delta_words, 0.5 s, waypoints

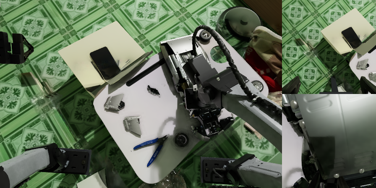R 174 680 162, 0 100 8, 100 0 6, 27. L -330 435 242, 4 89 45, 100 -1 -6, 93. Camera 746, -2 96 27, 100 2 0

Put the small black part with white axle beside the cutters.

R right 1 tipaway 0 close 8 L right 0
